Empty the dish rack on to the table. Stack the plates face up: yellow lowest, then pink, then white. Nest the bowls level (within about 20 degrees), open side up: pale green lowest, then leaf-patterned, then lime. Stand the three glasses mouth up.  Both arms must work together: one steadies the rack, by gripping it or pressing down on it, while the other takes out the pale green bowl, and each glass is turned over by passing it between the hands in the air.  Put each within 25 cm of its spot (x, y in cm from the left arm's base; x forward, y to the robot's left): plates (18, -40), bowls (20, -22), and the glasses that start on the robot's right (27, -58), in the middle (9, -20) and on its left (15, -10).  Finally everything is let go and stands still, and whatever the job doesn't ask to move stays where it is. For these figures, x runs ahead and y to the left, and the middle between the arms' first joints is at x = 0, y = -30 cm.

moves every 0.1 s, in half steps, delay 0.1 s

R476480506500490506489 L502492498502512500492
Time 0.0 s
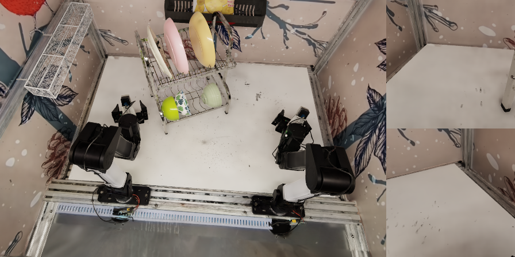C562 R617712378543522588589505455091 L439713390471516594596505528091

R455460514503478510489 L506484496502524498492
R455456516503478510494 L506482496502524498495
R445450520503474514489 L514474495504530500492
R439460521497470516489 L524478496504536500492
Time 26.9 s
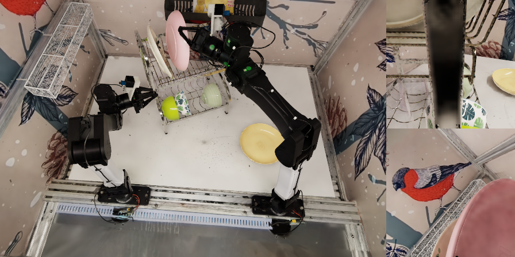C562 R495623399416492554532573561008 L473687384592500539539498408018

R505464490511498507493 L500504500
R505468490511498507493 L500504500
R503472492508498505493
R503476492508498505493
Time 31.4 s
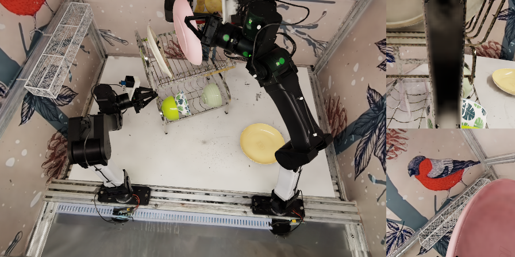C562 R501601380415501553543558569008 L473687384592500539539498408018

R496502502
R496502504
R498502502
R498502502
L500504500
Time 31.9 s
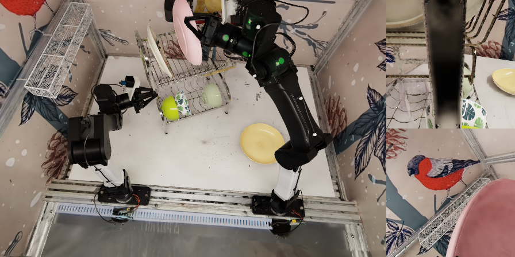C562 R501601380415501552543558569008 L473687384592500539539498408018

hold
R521508482501504492493
R543514463501510482493
R554514452500512478493
R573502432504514478493
R580500426506514475493
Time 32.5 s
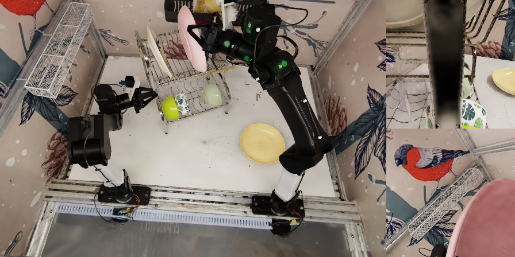C562 R505605377418510556552555566008 L473687384592500539539498408018

R577514432504514474493 L500504500
R572532440500516472493
R566556449496516468493
R561566455494516468493 L500504500
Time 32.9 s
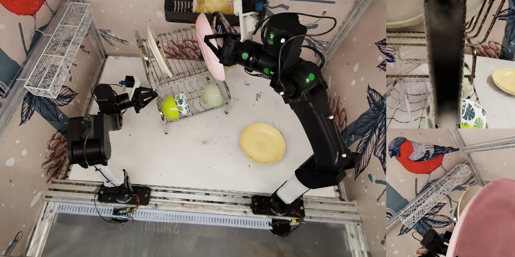C562 R516607366423519561562547563008 L473687384592500539539498408018

R561570459494516468493
R561572461496514468493
R559570463496514468493
R557574465498512468493
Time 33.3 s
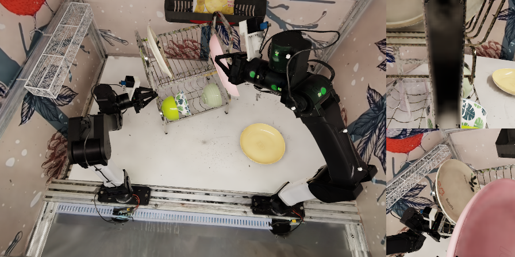C562 R524618360431532565572539557008 L473687384592500539539498408018

R554578470498512468493 L500504500
R552580474496512468493
R550582478496510468493
R549584480498510468493 L500504500
